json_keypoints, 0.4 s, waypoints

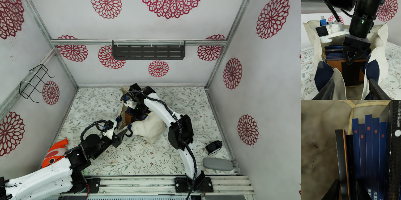R 342 14 154, 3 30 -95, 79 -59 -16, 27. L 235 84 214, 80 -57 -19, -58 -81 0, 56. Camera -127 -68 881, 64 -1 -77, -1 -100 0
{"right": {"points": [337.5, -21.9, 268.6, 323.0, 28.2, 158.0, 360.2, 0.7, 150.6]}, "left": {"points": [138.8, 152.6, 236.9, 212.6, 53.3, 214.0, 256.7, 114.8, 214.2]}}

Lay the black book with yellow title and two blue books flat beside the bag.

{"right": {"points": [333.2, -24.4, 270.5, 321.3, 22.1, 158.8, 352.5, -0.7, 152.8]}, "left": {"points": [138.9, 152.0, 236.8, 218.3, 60.3, 214.6, 251.3, 106.1, 215.0]}}
